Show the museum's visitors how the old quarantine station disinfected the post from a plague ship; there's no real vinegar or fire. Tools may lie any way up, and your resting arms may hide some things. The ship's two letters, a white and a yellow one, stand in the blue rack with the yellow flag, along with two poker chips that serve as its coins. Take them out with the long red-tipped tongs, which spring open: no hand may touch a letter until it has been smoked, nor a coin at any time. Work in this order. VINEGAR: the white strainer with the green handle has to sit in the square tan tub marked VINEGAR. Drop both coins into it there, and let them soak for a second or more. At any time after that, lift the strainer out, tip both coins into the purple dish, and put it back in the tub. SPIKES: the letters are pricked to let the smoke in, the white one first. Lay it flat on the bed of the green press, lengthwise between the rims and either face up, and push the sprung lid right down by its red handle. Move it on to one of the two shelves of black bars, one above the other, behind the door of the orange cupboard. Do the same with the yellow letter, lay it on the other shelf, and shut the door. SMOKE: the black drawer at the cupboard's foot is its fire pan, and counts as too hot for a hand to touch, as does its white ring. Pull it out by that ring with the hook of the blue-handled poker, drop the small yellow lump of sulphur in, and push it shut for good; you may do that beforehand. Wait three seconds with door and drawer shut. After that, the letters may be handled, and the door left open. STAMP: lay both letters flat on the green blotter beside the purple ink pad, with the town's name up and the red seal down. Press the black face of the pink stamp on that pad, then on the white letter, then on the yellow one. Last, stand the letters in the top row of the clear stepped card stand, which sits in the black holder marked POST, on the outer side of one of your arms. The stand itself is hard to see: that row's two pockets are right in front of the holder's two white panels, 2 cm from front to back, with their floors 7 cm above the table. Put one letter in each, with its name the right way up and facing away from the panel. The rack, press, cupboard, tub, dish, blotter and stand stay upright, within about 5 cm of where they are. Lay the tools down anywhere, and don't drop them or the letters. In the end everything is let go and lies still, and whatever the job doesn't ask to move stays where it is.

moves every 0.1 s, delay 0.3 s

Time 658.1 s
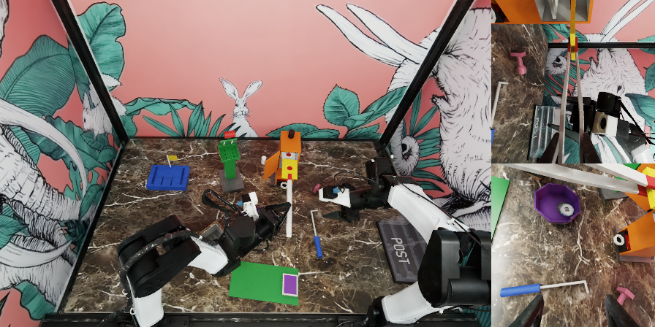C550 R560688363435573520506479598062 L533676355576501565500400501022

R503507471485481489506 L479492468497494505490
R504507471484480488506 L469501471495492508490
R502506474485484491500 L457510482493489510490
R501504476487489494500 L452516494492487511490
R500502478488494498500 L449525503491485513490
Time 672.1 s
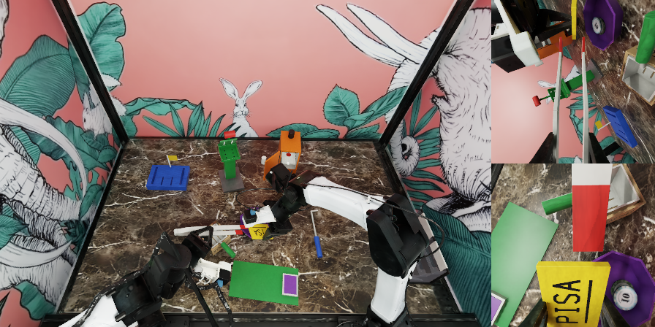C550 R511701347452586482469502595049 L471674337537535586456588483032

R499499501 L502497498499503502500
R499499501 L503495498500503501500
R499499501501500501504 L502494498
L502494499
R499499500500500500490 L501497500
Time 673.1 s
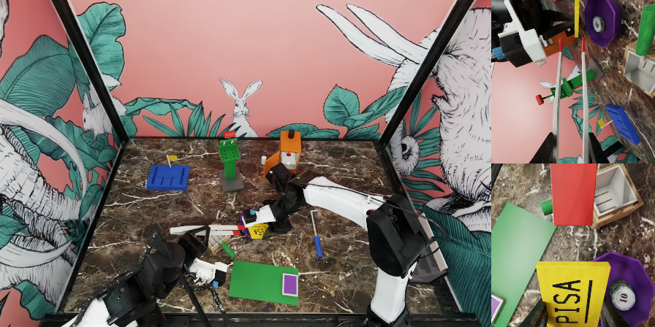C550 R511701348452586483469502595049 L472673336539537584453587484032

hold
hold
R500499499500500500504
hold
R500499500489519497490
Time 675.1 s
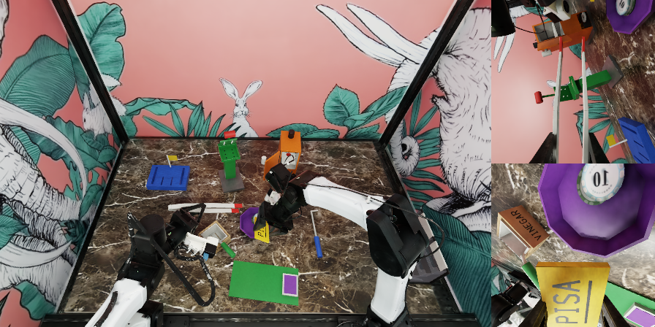C550 R512702347452586483586542473049 L468678359557521579469595497032

R511507472507508482490 L508473497515511494500
R513510472506507482504 L505479497511507496500
R515510468507506481500 L502487498494505485500
R518508467508507480490 L501492498479504474500
R518506471508506481490 L501495498472503470500
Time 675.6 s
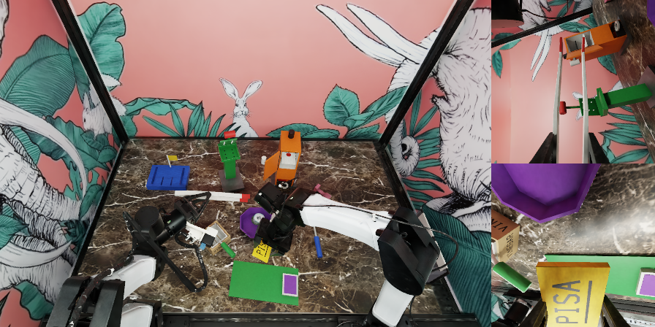C550 R513704332468594487590526464049 L472671363570501571479596519032

R515513473508505482490 L501497498464503464500
R513521475508504482504 L500499499458504460500
R512521480506503485500 L500499499463503465500
R509530491505503489490 L500499499459503461500
R509537502504504493490 L500500499456503458500
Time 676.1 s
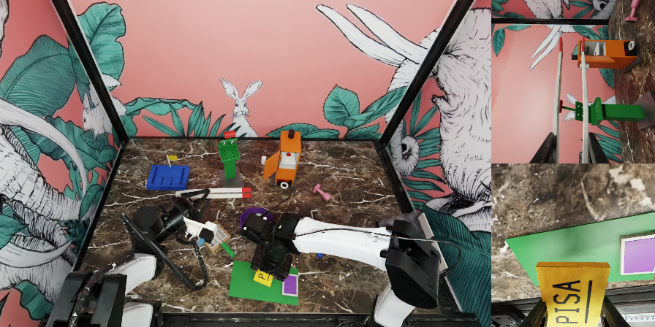C550 R515707317487599494593510465049 L473669362572497569509599495032

R507534506503504495490 L500500499463503465500
R505529508503503496504 L500500499459503462500
R503524508503502498500 L500500499454503457500
R504519507503502497490 L500500499447504451500
R506515506503502497490 L500500499444504448500
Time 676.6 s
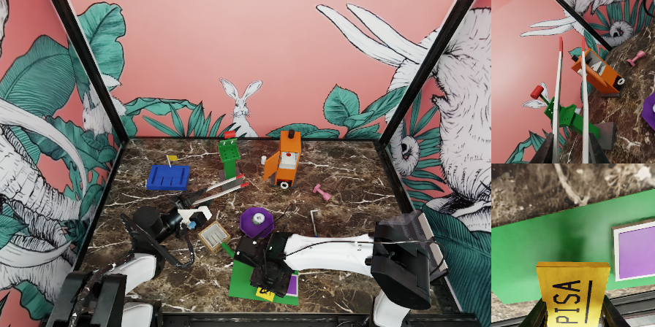C550 R516716311496600497593502464049 L474669362573497568551569448032

R505510507503502497490 L500500499442504446500
R506509506502502497504 L500500499441504445500
R507508505502501496500 L500500499441504445500
R508508505502501496490 L500500499441504445500
R507508504502501496490 L500500499441504446500
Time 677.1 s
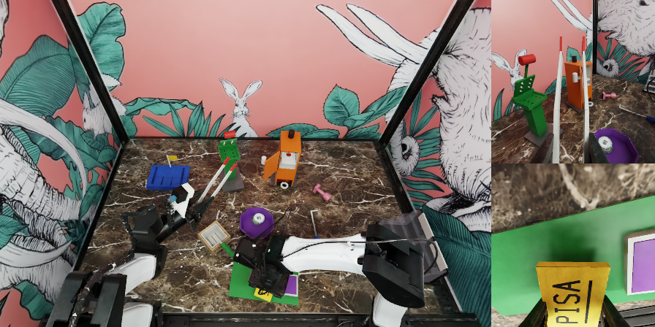C550 R516719311495600498593503464049 L474669361573497568568496427032

R505505503 L500500499441505446500
R502502502501501499504 L500500499441505446500
L500499499441504445500
R501500500500500500490 L499506499457503461500
L499511499474502476500
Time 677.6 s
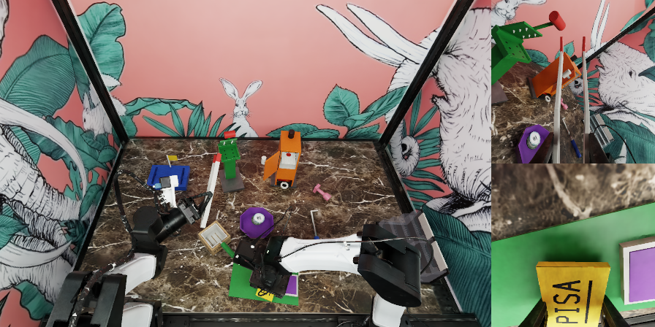C550 R517721312499600499593501464049 L475668361574497567534415459032

L499514499487501488500
R500499500499500500504 L500514498494500494500
L499511495499500497500
R500499500500500500490 L499511494
L499511494
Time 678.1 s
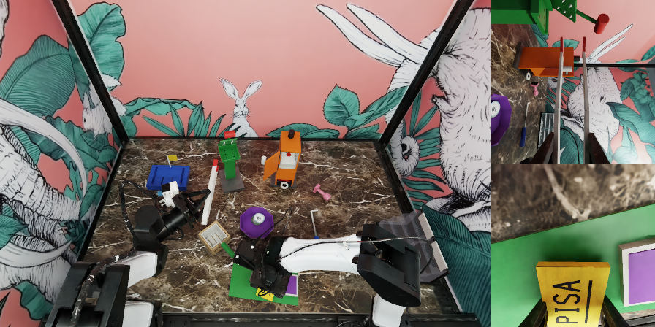C550 R518721312499600500593501463049 L475670362574498567495400501032

L499511494
R500499499499500500504 L500508494
L499505494
R500499499500500500490 L499503494
L499503494
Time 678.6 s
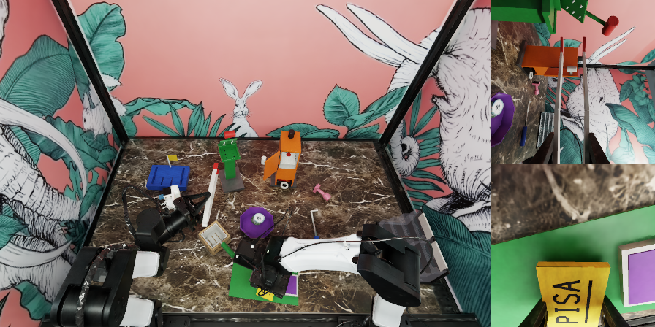C550 R518721312499600500593501463049 L475673362574497567494400502032

L500505494
L500505494
L499505496
L500503498
hold
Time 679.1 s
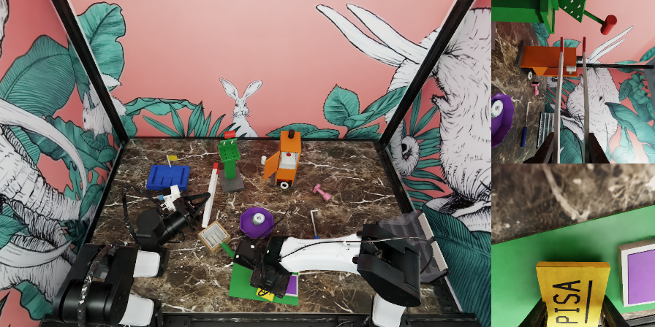C550 R518721312499600500593501463049 L474673362574496567494400500032

hold
hold
hold
R499499500500500501514
R499499500500500501512
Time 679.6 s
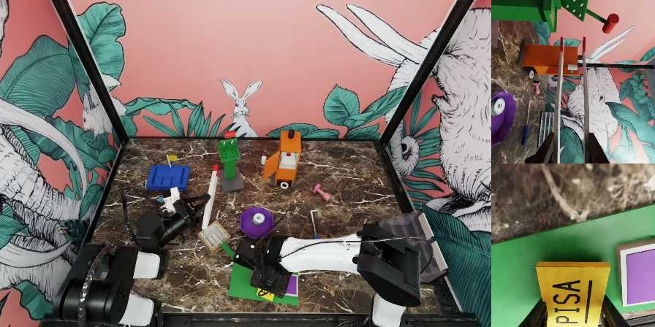C550 R518721312499600500593500463049 L474674361574496567494400501032

R499499500500500501509
hold
hold
hold
hold
